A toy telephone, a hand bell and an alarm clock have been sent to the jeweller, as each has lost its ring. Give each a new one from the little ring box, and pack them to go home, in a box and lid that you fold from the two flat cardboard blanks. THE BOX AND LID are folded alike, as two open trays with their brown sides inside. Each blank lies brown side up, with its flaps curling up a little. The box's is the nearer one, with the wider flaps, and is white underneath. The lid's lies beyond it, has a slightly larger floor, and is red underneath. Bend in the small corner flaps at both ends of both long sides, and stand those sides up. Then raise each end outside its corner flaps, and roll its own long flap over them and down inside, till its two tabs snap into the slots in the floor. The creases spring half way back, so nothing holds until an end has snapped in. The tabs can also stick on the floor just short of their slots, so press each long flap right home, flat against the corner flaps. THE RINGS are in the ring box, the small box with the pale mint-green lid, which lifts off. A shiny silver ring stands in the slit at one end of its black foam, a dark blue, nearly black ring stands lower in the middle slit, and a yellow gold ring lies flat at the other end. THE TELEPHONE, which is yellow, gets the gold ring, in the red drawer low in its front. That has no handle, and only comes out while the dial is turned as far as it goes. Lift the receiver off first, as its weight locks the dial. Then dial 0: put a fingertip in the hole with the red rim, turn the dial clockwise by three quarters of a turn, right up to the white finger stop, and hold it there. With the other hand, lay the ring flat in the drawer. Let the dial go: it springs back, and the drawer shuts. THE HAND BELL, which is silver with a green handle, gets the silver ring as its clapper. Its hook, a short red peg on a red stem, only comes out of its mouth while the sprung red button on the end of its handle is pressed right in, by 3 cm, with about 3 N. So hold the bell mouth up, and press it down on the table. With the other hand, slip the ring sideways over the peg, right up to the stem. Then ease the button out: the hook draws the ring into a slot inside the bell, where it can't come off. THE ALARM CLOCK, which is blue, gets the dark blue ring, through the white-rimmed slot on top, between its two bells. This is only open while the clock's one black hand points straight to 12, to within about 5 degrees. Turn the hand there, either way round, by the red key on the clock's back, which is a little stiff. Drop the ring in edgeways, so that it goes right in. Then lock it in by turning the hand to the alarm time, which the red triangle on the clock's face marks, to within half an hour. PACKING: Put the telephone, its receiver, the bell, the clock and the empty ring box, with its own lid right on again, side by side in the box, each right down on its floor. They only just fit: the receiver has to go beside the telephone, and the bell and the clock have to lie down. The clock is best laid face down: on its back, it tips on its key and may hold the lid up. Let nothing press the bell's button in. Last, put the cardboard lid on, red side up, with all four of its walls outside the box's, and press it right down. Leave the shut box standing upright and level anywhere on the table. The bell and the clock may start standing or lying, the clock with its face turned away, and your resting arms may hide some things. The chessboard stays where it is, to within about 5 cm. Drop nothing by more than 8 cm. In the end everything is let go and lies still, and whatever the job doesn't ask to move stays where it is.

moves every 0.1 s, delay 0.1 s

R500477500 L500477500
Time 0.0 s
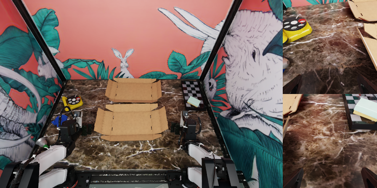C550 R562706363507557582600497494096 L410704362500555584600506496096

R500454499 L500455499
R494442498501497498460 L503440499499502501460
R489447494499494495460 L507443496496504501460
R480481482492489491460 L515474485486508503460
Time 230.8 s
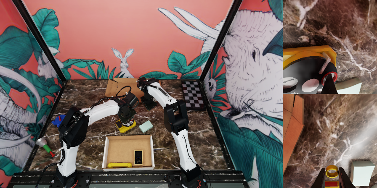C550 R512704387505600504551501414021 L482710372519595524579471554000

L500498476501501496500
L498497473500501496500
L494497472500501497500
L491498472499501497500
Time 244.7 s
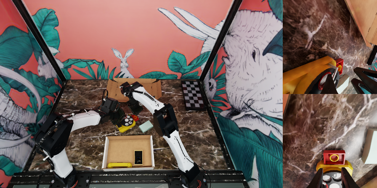C550 R490705379504600504554501416029 L473709376548576543563436543000

R506496499
R505495499
R505495500
R505494500
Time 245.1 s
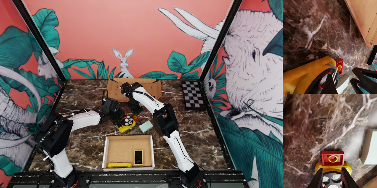C550 R490706379504600503554500416029 L473709376548576543563436543000

R505494500
R505494500
R505494500
R505494500
R504494500
R503492501
R501491502
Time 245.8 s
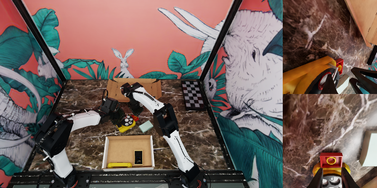C550 R491707378505600502555499416029 L473709376548576543563436543000

R500491502
R500491501
R500491501
R500477501504500502500 L499495500
R500462502507500504500 L499489500
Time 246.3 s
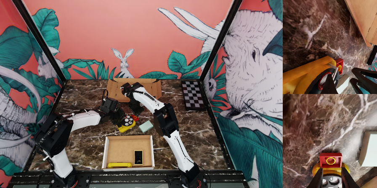C550 R492706378505600502555499417029 L473709376548576543563436543000

R500449502509500505500 L499484499
R499455502508500505500 L500484500
R502452502509498506500 L500471500
R506452500509495505500 L501458500502501498500
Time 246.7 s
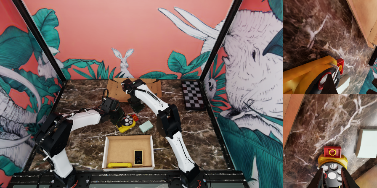C550 R492697379502600507555505417029 L473709376547578541564438545000

R516458498509489504500 L500455498504506502540
R524465496509484503500 L501454497507512504540
R530477495509479502500 L500460495509518509540
R529484500510476502500 L498471490508521512537
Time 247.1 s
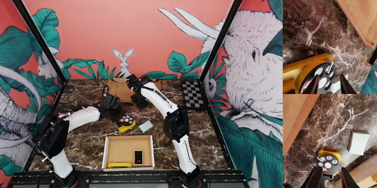C550 R498685376497599514563512423029 L472703376544581539569442543042

R527488502512473502500 L497475488507523514530
R525488503513472502500 L498476488507525514512
R524487503514471502500 L499476489507526514500
R524485504515471502500 L498479488506527514500
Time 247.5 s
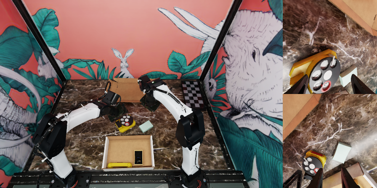C550 R512683373496598518579514440029 L470700373537587533584453527075

R525485504515471501500 L498483487505527514500
R525485504515471500500 L497486487504527514500
R526485504516471498500 L497487487502528514500
R526485504516471497500 L497486488502528513500
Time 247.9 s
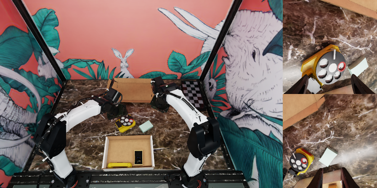C550 R523680371493597525590517460029 L469697371532591528593465508075

R527485503516472496500 L498485488502528512500
R527485504517472495500 L497486487501528512500
R528485503517473493500 L497487486500529512500
R529485503517473492500 L497487487500529511500
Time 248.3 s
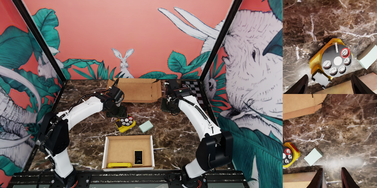C550 R536678368492594533598514483029 L468696369524595521597479485075

R528484505517474491500 L497486486499528510500
R525485506516476491500 L497486487499526508500
R516487507514480493500 L499486489499522506500
R505490509511485496500 L498487488499523506500
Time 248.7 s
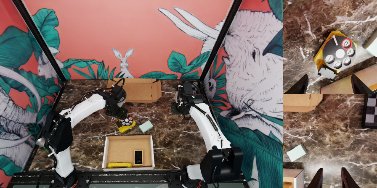C550 R550675365495590543600502506029 L466695366515598513591491460075

R496491511508489500500 L498487488499525507500
R492492512507493502500 L498486488498527507500
R492493512506495503500 L498486488496528507500
R492493512506497503500 L497486487495528507500
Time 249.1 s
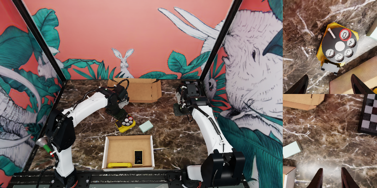C550 R552675365495589545599497515029 L465695365509599509583498444075

R492493511506497504500 L496487485495529507500
R492493511506498504500 L497492485496523505500
R492493511506498504500 L499495488497517502500
R492493511505498504500 L500498492498512500500
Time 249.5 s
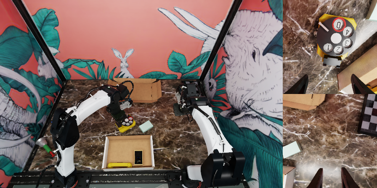C550 R552675365495589546599497516029 L464694362500600502566501425075

R492493510505498504500 L501500494498509499500
R492493510505498504500 L502501493498508499500
R492493510505498504500 L502503493498507498500
R493493510505498504500 L502501493499505498500
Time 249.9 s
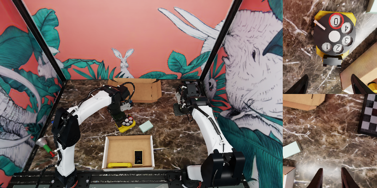C550 R552675365495589546599497516029 L464696362498600501560502420075

R492493510505498504500 L503498494499504497500
R493494510505499504500 L505495497500503496500
R494494509504499503500 L506494497500503496500
R495495509504499503500 L506494497500502496500
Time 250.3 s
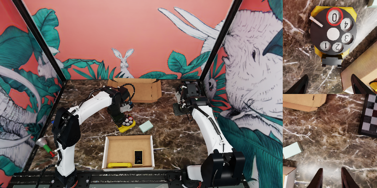C550 R552674366494588547599498517029 L463697361497600499558502419075

R495495508504499503500 L506494497501502496500
R495495508504499503500 L506493497501502496500
R495495508504499503500 L506493497501502496500
R495495507504499503500 L505493497500502496500
R495495507504499503500 L505493497500502495500
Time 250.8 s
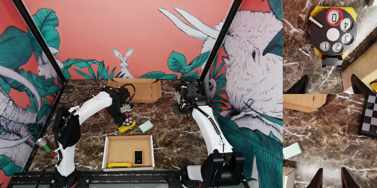C550 R552674366494588547599498517029 L463698361496600500558502418075

R495496506503499502500 L505493497500502495500
R496497505502499502500 L505493497500502495500
R497497505 L505493497500501496500
R497497505 L505493497500501496500
R497497505 L504493497501501496500
R497497505 L504493497501501496500
R497497505 L504493497501501496500
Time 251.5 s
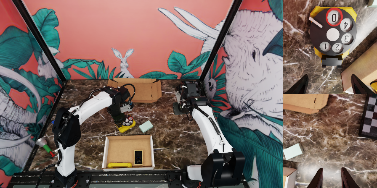C550 R551674367493587548598498518029 L463698361496600500557502418075

R497497505 L504492498501501496500
R497497505 L504491498501501496500
R497497504 L504491498501501496500
R498497504 L504491497501501496500
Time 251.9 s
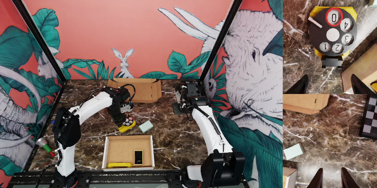C550 R551674367492587548598499518029 L463698361496600500557502418075

R499498503 L504491497501501496500
R499498503 L504491497500501496500
R499498503 L504491497500501496500
R499498503 L504491497501501496500
R499498502 L504491498501501496500
R500498502 L504490498501501496500
R500498502 L503490498501501497500
R499498502 L503490498501500497500
R499498503 L503490498501500496500
R500498503 L503490498501500496500
R500499502 L503490498501500497500
R500498502 L503500498501501497500
R500498503 L503510499501501497500
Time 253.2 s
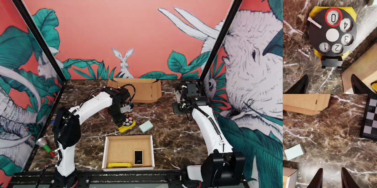C550 R550674367491587549598500518029 L463698361497600500557502418075

R500499502 L503510499501501497500
R500499502 L504509501501501496500
R500498502 L506508503502501495500
R500499502 L505510502501501496500
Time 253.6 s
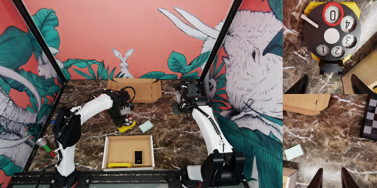C550 R550674367491587549598500518029 L463703360496600499556501417075

R500499502 L505507501501501496500
R500499502 L505505502501501496500
R500499502 L504506501500501497500
R500499502 L504507500
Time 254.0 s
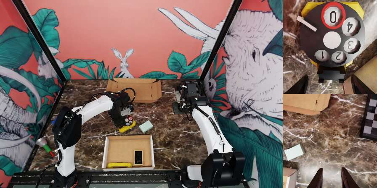C550 R550673367491587549598500518029 L463706361497600500556502417075

R500499502 L504508500
R500499502 L503509499
L503509499
L503506499
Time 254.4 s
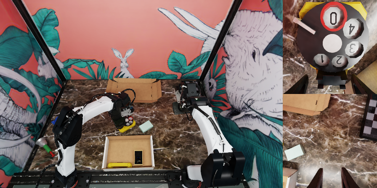C550 R550673367491587549598500518029 L463708361497600501556502417075

L503503499
L503502499
L502501499
L502501498
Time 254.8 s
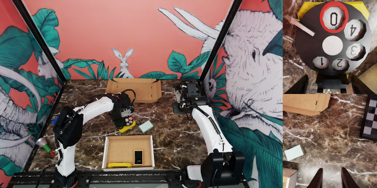C550 R550673368491587549598500518029 L463709361498600501556502417075

L502501498
L502501498
L502501498
L502501498
L502501498
L502501498
L502501498
L502501498
L501501498499500498460
L501501498499500498460
